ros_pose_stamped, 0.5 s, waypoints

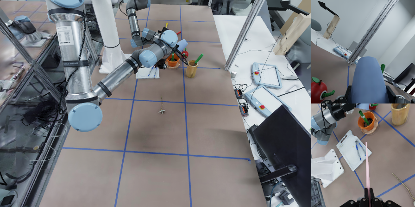R 370 -337 302, -23 39 -89, 73 -53 -42, 7. L 541 42 179, 93 -32 -18, -17 -80 58, 75. Camera 410 -1123 1006, -3 57 -82, 100 5 0
right_pose: {position: {x: 0.3696, y: -0.3367, z: 0.3015}, orientation: {x: -0.876, y: -0.422, z: 0.017, w: 0.234}}
right_gripper: {position: 0.0067}
left_pose: {position: {x: 0.5408, y: 0.0422, z: 0.1793}, orientation: {x: 0.759, y: 0.112, z: 0.569, w: 0.296}}
left_gripper: {position: 0.0746}

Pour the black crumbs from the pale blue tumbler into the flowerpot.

right_pose: {position: {x: 0.3697, y: -0.3366, z: 0.3015}, orientation: {x: -0.875, y: -0.423, z: 0.017, w: 0.234}}
right_gripper: {position: 0.0000}
left_pose: {position: {x: 0.5519, y: 0.0631, z: 0.1631}, orientation: {x: 0.735, y: 0.289, z: 0.471, w: 0.393}}
left_gripper: {position: 0.0596}
